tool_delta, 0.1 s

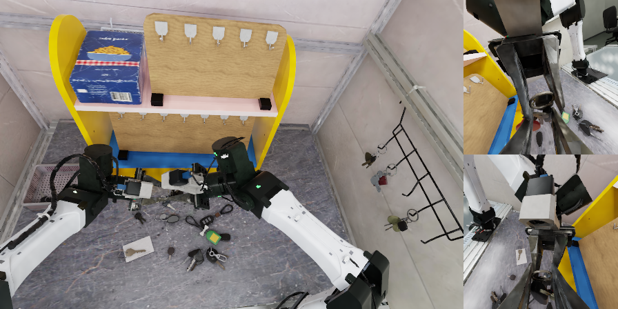R -74 560 275, -91 41 -3, -14 -24 96, 28. L -73 589 286, 100 7 -3, -5 41 -91, 25. Camera 861, 11 81 58, 99 -14 0

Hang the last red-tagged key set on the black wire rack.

R500500500500500500493 L500500500500500500493
